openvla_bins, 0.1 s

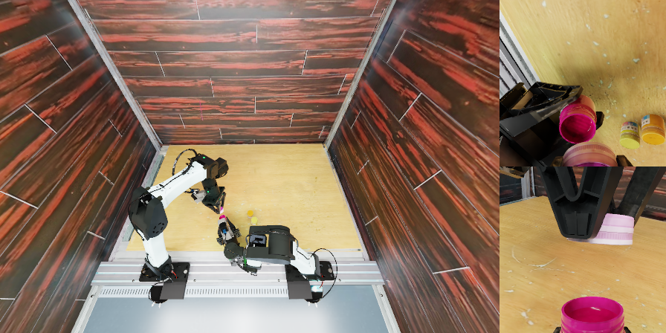R -120 253 818, -38 -68 62, 91 -38 14, 31. L -135 190 786, 19 84 50, 28 -54 79, 32. Camera 884, 0 -62 -79

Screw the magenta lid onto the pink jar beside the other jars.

128 128 128 128 128 128 52 128 130 129 128 127 127 50
